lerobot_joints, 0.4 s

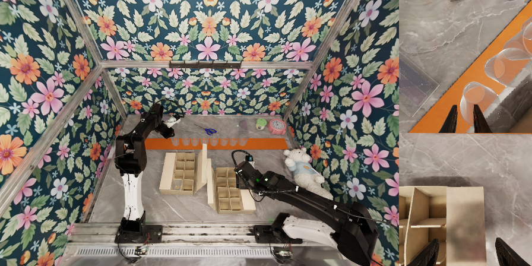R joints 45 65 39 -43 23 41, 218 -186 102, 52 -3 -85, -1 -100 3, 68. L joints -5 128 108 -49 21 38, 510 207 87, 30 -36 -88, -74 -68 3, 20. Camera -125 41 883, 63 0 -78, 0 -100 0
{"right_j1.pos": 45.3, "right_j2.pos": 64.5, "right_j3.pos": 39.4, "right_j4.pos": -42.7, "right_j5.pos": 23.0, "right_j6.pos": 40.5, "right_grip.pos": 74, "left_j1.pos": -4.8, "left_j2.pos": 127.9, "left_j3.pos": 107.7, "left_j4.pos": -48.7, "left_j5.pos": 20.7, "left_j6.pos": 38.2, "left_grip.pos": 21}

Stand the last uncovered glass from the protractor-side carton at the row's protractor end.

{"right_j1.pos": 45.3, "right_j2.pos": 64.5, "right_j3.pos": 39.4, "right_j4.pos": -42.7, "right_j5.pos": 23.0, "right_j6.pos": 40.5, "right_grip.pos": 74, "left_j1.pos": -5.9, "left_j2.pos": 121.5, "left_j3.pos": 112.7, "left_j4.pos": -57.6, "left_j5.pos": 19.5, "left_j6.pos": 36.5, "left_grip.pos": 22}
